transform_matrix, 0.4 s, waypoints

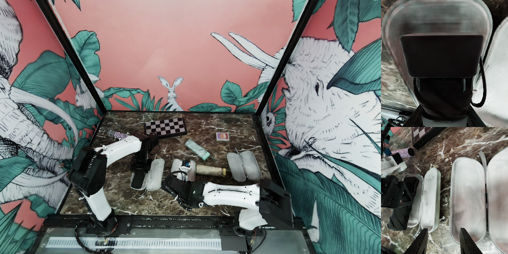R 180 13 124, 62 38 -69, -3 -86 -51, 39. L 241 199 59, -18 21 -96, -6 -98 -20, 45. Camera -119 -60 889, 63 -1 -77, 1 -100 1
right matrix: 0.786 -0.034 0.617 0.180 -0.338 -0.859 0.383 0.013 0.517 -0.510 -0.687 0.124; gripper: 0.039
left matrix: 0.981 -0.064 -0.184 0.241 -0.025 -0.978 0.208 0.199 -0.194 -0.200 -0.961 0.059; gripper: 0.045

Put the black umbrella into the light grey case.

right matrix: 0.788 -0.042 0.615 0.179 -0.329 -0.873 0.361 0.009 0.521 -0.487 -0.701 0.120; gripper: 0.038
left matrix: 0.988 -0.059 -0.141 0.246 -0.032 -0.982 0.189 0.199 -0.149 -0.182 -0.972 0.057; gripper: 0.030
